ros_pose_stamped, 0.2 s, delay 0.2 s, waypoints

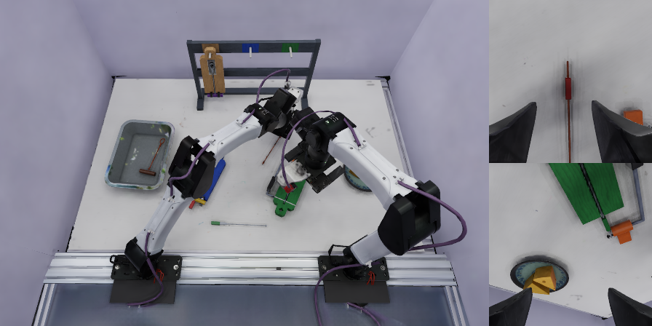R 264 -205 154, 7 -5 -100, 80 61 3, 86. L 457 -106 63, 58 -34 -75, -50 -86 0, 61. Camera -148 8 966, 46 1 -89, 0 -100 -1
right_pose: {position: {x: 0.2636, y: -0.2051, z: 0.1543}, orientation: {x: 0.444, y: 0.895, z: -0.006, w: 0.041}}
right_gripper: {position: 0.0855}
left_pose: {position: {x: 0.4574, y: -0.1062, z: 0.0635}, orientation: {x: 0.902, y: -0.243, z: 0.345, w: 0.093}}
left_gripper: {position: 0.0614}

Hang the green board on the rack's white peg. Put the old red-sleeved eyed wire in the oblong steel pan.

right_pose: {position: {x: 0.2402, y: -0.1498, z: 0.1072}, orientation: {x: 0.278, y: 0.960, z: 0.003, w: 0.010}}
right_gripper: {position: 0.0860}
left_pose: {position: {x: 0.4575, y: -0.1071, z: 0.0633}, orientation: {x: 0.901, y: -0.243, z: 0.346, w: 0.095}}
left_gripper: {position: 0.0624}
